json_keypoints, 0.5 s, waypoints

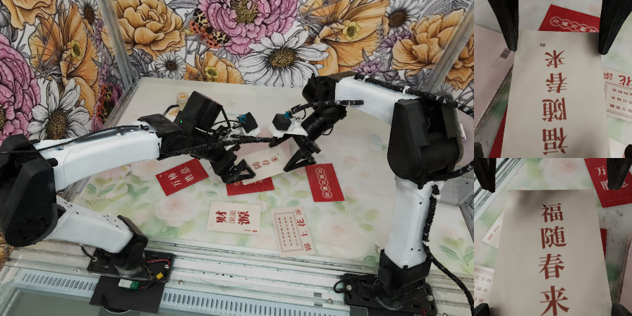R 282 -39 137, -33 65 -69, 90 44 -2, 89. L 235 60 159, 33 -65 -68, -88 -47 3, 94. Camera -246 20 723, 65 7 -76, 11 -99 0
{"right": {"points": [321.1, -116.8, 219.8, 232.7, -62.8, 138.2, 330.9, -15.1, 136.6]}, "left": {"points": [195.8, 137.7, 240.8, 185.1, 32.5, 160.4, 285.4, 86.6, 157.1]}}

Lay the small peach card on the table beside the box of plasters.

{"right": {"points": [320.8, -117.6, 217.7, 235.7, -64.0, 134.2, 329.0, -18.7, 132.6]}, "left": {"points": [194.9, 138.3, 236.1, 183.5, 30.4, 158.9, 285.5, 84.2, 154.9]}}
